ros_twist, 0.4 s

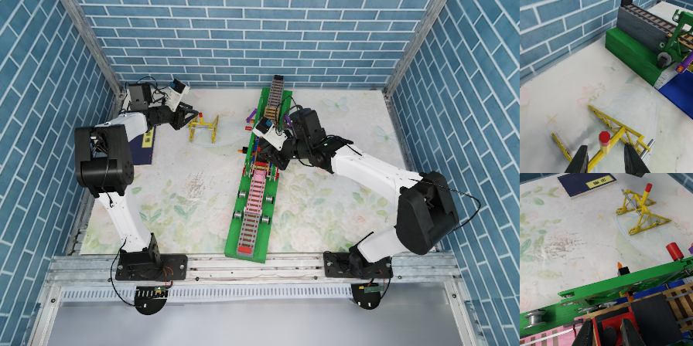R 303 -19 185, 34 72 -61, 90 -44 -1, 24. L 501 221 139, 56 -69 -45, -76 -65 6, 31. Camera -171 13 890, 49 -3 -87, -1 -100 2

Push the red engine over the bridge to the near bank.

right_twist: {linear: {x: -0.033, y: 0.008, z: 0.000}, angular: {x: 0.00, y: 0.00, z: 0.00}}
right_gripper: {position: 0.024}
left_twist: {linear: {x: 0.000, y: 0.000, z: 0.000}, angular: {x: 0.00, y: 0.00, z: 0.00}}
left_gripper: {position: 0.031}
